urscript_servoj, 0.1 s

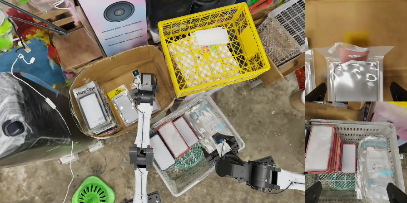R joints 64 75 79 -63 29 38, 209 -74 945, 63 18 -75, 29 -96 1, 95. L joints -20 151 145 -63 -9 -27, 562 135 738, 38 3 -92, 14 -99 3, 93. Camera 279 167 1857, 18 -5 -98, -28 -96 0
servoj([1.1096, 1.3082, 1.3745, -1.1059, 0.5075, 0.6663]) # right
rq_move(0) # right
servoj([-0.3457, 2.6400, 2.5300, -1.0980, -0.1506, -0.4715]) # left
rq_move(3) # left

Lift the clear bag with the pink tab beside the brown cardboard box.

servoj([-0.3523, 2.7095, 2.5755, -1.1070, -0.1908, -0.4901]) # left
rq_move(0) # left
